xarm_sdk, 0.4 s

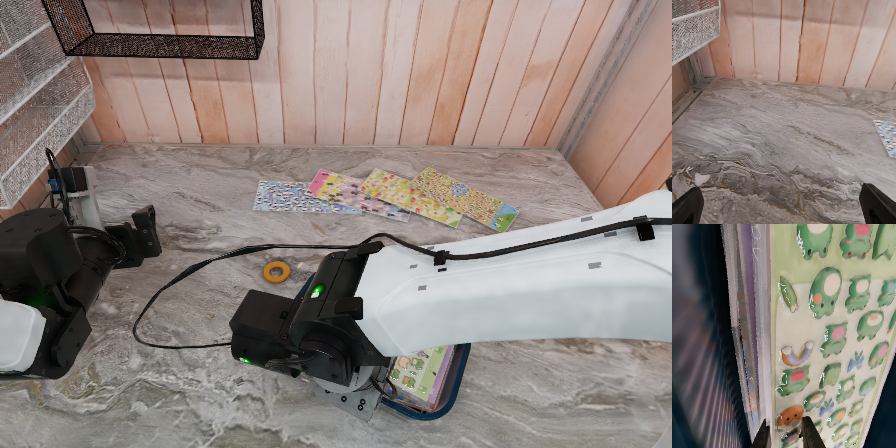R 180 -42 58, 39 -25 -89, 78 -42 46, 17. L 384 320 126, 98 8 -19, 9 -99 6, 91. Camera -48 25 534, 71 -5 -70, -3 -100 4
right.set_servo_cartesian([179.9, -42.2, 58.5, 152.7, 1.8, 60.7])
right.set_gripper_position(159)
left.set_servo_cartesian([384.3, 319.6, 125.6, 163.3, -78.6, 21.5])
left.set_gripper_position(850)

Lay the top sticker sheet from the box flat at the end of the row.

right.set_servo_cartesian([170.5, -39.4, 62.1, 142.0, 2.0, 59.0])
right.set_gripper_position(0)
left.set_servo_cartesian([384.4, 319.5, 125.7, 163.2, -78.6, 21.5])
